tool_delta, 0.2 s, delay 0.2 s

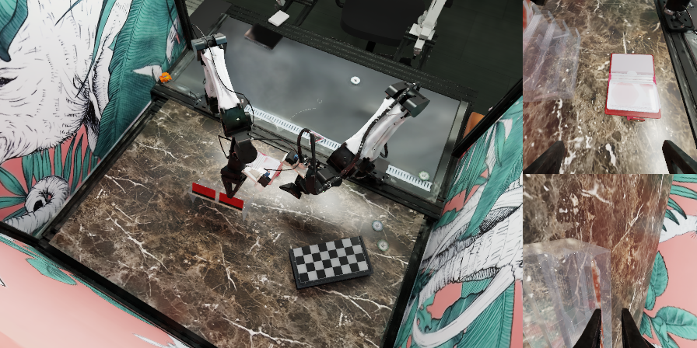R -102 1017 449, -20 72 -66, -28 -69 -67, 20. L 88 1054 527, -74 60 32, 42 3 91, 93. Camera 1150, 0 89 45, 100 1 0

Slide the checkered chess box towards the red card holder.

R575511443504536466500 L454442433526468428501
